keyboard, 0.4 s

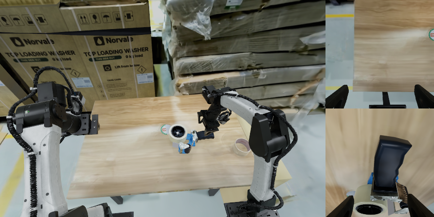R 204 719 485, -21 98 -3, 24 2 -97, 75. L -297 503 344, -2 88 47, 100 -1 7, 94. Camera 813, -1 76 65, 100 1 0

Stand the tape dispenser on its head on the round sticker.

-
